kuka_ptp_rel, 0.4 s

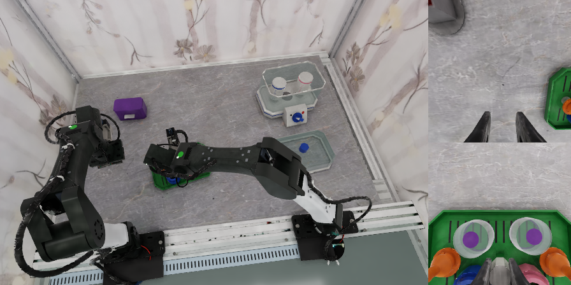R joints 69 131 104 -44 26 51, 266 142 59, 52 11 -85, 20 -98 0, 20. L joints 7 83 58 -57 1 1, 268 348 106, 16 2 -99, 15 -99 0, 28. Camera -108 42 872, 46 -3 -89, -11 -99 -2

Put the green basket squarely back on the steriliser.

R: PTP_REL {A1 0.00, A2 -1.42, A3 4.92, A4 -6.47, A5 -0.02, A6 0.00}
R: GRIP(8.1)
L: GRIP(27.7)
